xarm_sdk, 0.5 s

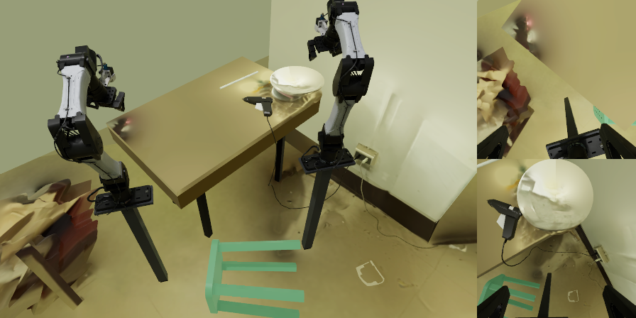R 278 -448 1004, 49 -1 -87, 1 -100 2, 95. L 222 385 957, 39 -6 -92, -33 -94 -7, 95. Camera -777 97 1610, 69 -12 -72, -21 -98 -4
right.set_servo_cartesian([278.1, -448.0, 1004.4, 178.8, -29.0, 1.1])
right.set_gripper_position(850)
left.set_servo_cartesian([221.8, 385.1, 957.2, -175.5, -22.8, -21.0])
left.set_gripper_position(850)

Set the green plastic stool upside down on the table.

left.set_servo_cartesian([173.9, 329.9, 916.8, -172.5, -18.8, -43.5])
